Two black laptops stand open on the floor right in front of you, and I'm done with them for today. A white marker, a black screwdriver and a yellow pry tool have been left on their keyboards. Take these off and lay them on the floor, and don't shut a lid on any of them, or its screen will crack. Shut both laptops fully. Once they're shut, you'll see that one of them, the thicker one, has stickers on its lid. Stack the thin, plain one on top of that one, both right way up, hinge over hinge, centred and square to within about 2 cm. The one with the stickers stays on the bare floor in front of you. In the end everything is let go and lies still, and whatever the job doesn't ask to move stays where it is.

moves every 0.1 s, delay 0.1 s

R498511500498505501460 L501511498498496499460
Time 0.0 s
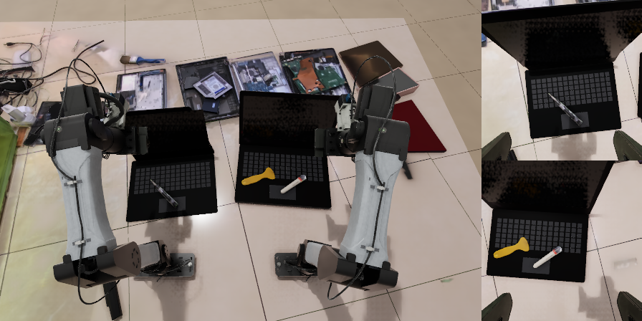C562 R562652338498588547600502500092 L425653339499588548600499503093

R496521500496509502460 L502522496495492498460
R493532500493515503478 L503533493493487497480
R492534499493519504500 L503536492493484497500
R495525499495517502500 L502526492495486498500
R496525499495519502500 L501527492495484498500
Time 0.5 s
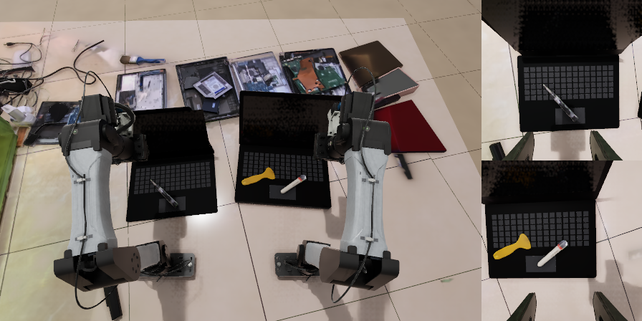C562 R559666338499593537599507485051 L426666337498593537599496515051

R496529500495520502500 L501530493495483498500
R496526499495517502500 L501526493495485498500
R496529499494518502500 L501528493494484498500
R495532502494520502500 L501532494494483498500
R496529501494517502500 L501528494494485499500
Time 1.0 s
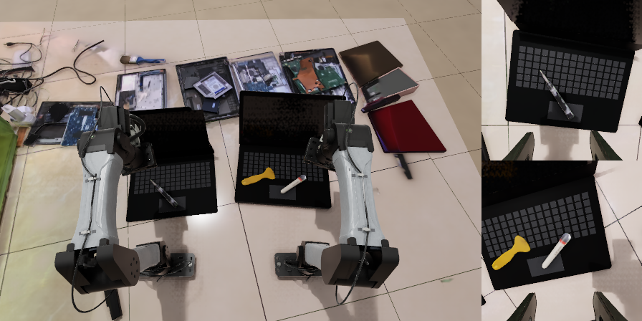C562 R556677338502596529593508465051 L428679334496596528595495532051

R496532501493518502500 L501530493494484498500
R495533502494519502500 L502534494493483498500
R495529501494516502500 L502530494493486498500
R494531500493517502500 L502532494492485498500
R493533501493519502500 L502536494493484498500
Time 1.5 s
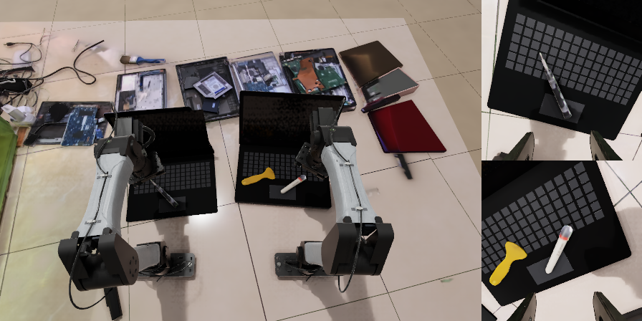C562 R554690338503598518583508445051 L429691331495598519587495548051

R494529501494516501500 L502532494493486499500
R494531500493517502500 L502532493492485499500
R494528501495516502500 L501530495493485499500
R494529500494515502500 L502531493493486499500
R494520499495511502500 L501522494495490499500
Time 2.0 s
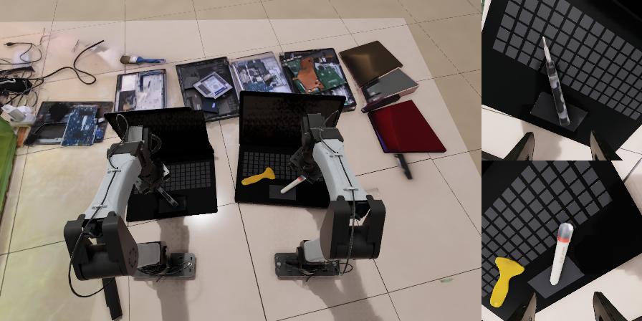C562 R552703338503600508570504429051 L431704329496600508578498563051

R494516500496509502500 L501517496496491499500
R493515501498508502500 L501516498496492499500
R493516500497507502500 L502517497496492499500
R493515499497506502500 L502516496496493499500
R494512500497505502500 L502513497497494499500
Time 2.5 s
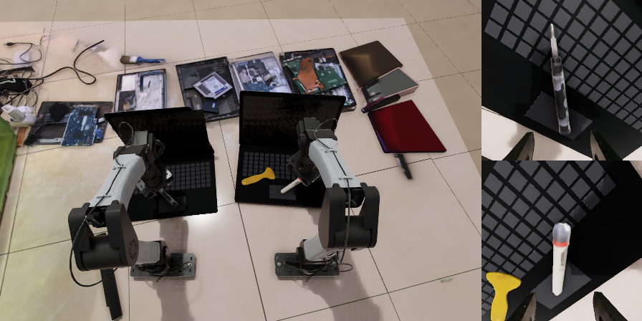C562 R551709338502600503562501421051 L431710328497600503572500570051

R494511500498505502500 L502512497497495499500
R494511500498504502500 L502512497497495499500
R494511500498504502500 L503512497497495499500
R494509500498503501500 L503511498498496499500
R495507500 L503508498498497499500
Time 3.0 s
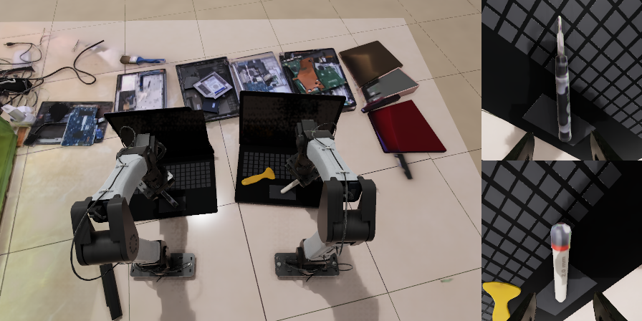C562 R550713338501600500557500418051 L431714327497600500568502573051

R496504500 L503505499
R496503500 L502503499
R496503500 L502503500
R497503500 L502503500
R497502500 L502503500
